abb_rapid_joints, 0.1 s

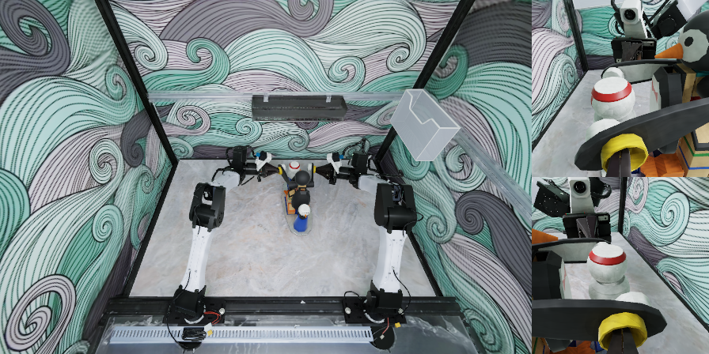R joints -3 131 91 10 -75 -32, 532 -168 150, 28 95 -12, 96 -27 6, 0. L joints -14 144 112 10 71 26, 530 11 146, 7 -99 -11, -99 -6 -9, 0. Camera -138 68 869, 66 -1 -75, 0 -100 0
T_ROB_R: MoveAbsJ [-2.7,131.4,91.4,10.4,-75.4,-32.1], vmax, fine, tool0;
T_ROB_R: g_MoveTo 0.0;
T_ROB_L: MoveAbsJ [-13.5,143.8,111.6,10.2,71.1,26.0], vmax, fine, tool0;
T_ROB_L: g_MoveTo 0.0;

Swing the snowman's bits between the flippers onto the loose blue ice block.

T_ROB_R: MoveAbsJ [-2.7,131.0,91.1,11.5,-74.4,-31.6], vmax, fine, tool0;
T_ROB_L: MoveAbsJ [-13.5,143.4,111.6,10.2,70.9,26.2], vmax, fine, tool0;
